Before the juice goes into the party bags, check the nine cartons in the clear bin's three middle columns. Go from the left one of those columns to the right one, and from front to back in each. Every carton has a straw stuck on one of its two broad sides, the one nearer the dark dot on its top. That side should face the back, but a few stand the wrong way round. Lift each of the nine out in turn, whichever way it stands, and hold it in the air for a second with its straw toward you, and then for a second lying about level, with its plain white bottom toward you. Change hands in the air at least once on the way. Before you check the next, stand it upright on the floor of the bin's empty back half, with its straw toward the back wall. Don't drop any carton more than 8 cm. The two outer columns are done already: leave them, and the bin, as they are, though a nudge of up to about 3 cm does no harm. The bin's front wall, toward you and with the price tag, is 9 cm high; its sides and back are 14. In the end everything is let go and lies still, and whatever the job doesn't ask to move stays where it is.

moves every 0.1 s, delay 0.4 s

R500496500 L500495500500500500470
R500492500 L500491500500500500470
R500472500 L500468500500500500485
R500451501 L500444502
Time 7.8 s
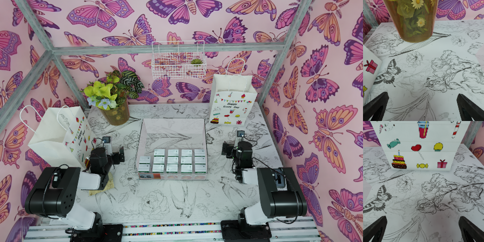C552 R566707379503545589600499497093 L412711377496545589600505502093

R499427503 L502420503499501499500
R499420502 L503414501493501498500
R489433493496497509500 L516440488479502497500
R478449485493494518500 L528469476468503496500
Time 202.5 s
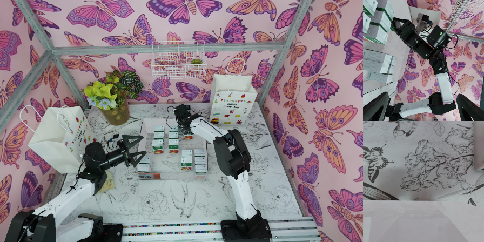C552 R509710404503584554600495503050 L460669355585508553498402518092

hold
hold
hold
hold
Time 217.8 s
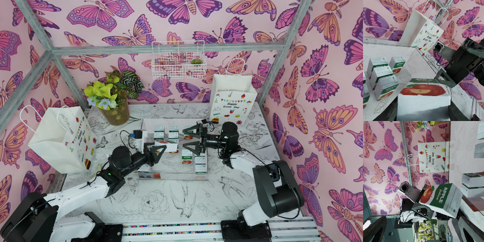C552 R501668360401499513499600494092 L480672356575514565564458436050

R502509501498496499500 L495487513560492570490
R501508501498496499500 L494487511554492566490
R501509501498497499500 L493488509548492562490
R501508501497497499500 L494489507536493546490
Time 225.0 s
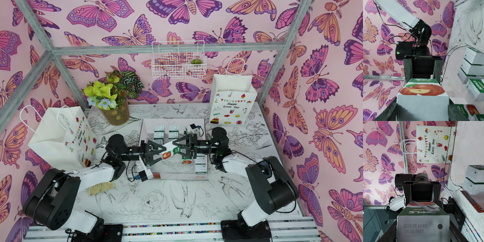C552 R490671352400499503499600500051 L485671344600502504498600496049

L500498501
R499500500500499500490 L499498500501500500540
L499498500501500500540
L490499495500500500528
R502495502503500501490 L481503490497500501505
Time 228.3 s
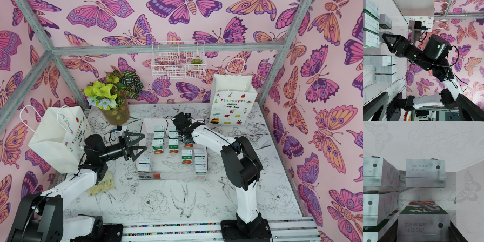C552 R508707388500586552600497504049 L462667357592505539504400503092

R508507505502502497490 L498507502494499500500
R509505505501502497490 L498507501495499500500
R509504505501502497490 L498506501496499500500
R508503505501502497490 L499505501
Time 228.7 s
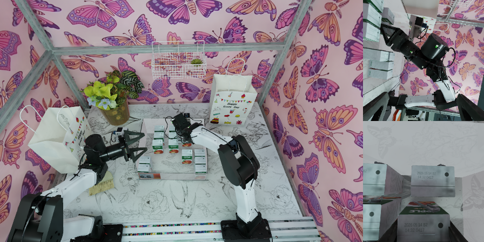C552 R506710391499584554600498505049 L462667358592505539500401513092

R508503505501502497490 L499504501
R507503504501502497490 L500503500
R507502504501502497490 L500503500
R505500503 L500503500
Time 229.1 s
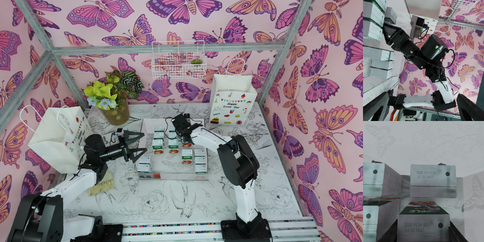C552 R506711391499584554600498504049 L461668358592506540499401516092

R503498502 L500502500
R501499501 L500502500
hold
hold
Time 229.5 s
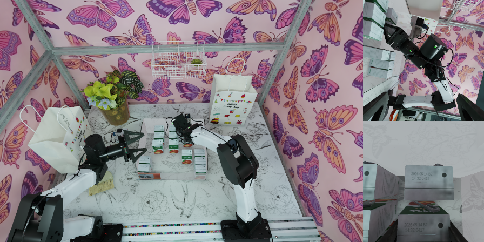C552 R508712391501584554600497503049 L461668358591506540499401517092

hold
hold
R499499500500499501515
R499499501500499501515
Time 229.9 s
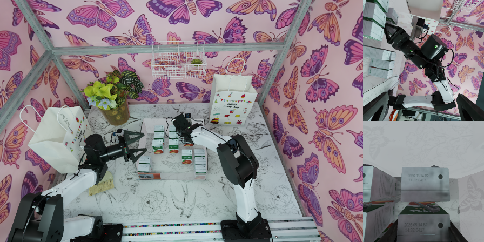C552 R508711392502584555600495503049 L461668358591507540499402517092

R499499500500499501511
hold
R501493496
R501485495
R501470494
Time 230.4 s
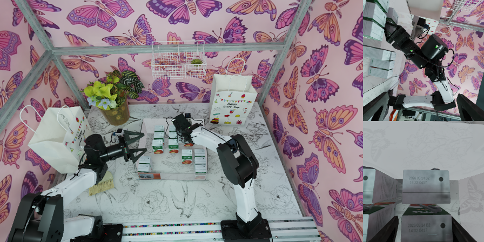C552 R508711392502583556600496503063 L461668358591507540499402518092

R500455492
R500449488498500501500
R501451482497500501500
R500468464490500502500
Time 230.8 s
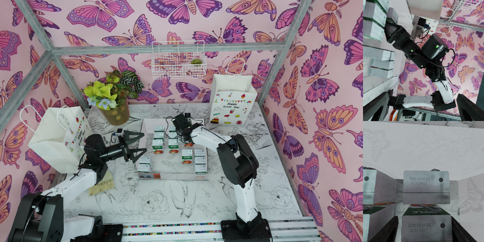C552 R508710392502583555600495503063 L461668358591507540499402518092

R499485448482501504500
R494500432476500506500
R489506423473500509500
R490514431475501508500
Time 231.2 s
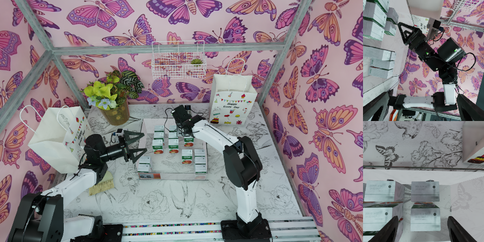C552 R508696393501582557600497502063 L461669358591507540499402518092

R494524440478501507500
R498527457483501504500
R499523469488501503500
R497511480493501503500
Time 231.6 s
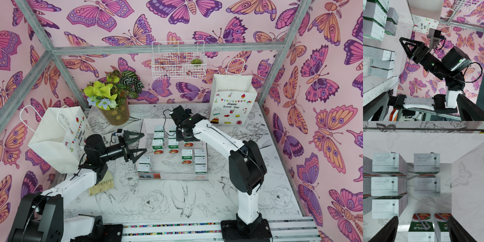C552 R506694377496591540600503502063 L461669358591507540499402518092

R496504485496500503500
R496501487497500503500
R496501487497499502500
R497500487496499502500
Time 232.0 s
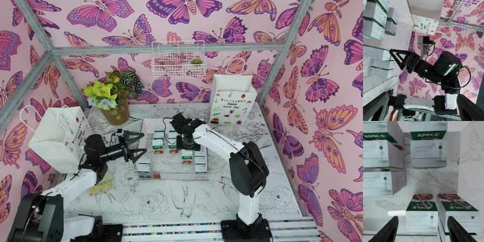C552 R507701369496595530600504500063 L461669358591507540499402518092

R497500487497499502500
R498499488497499501500
R499499491
R500500496
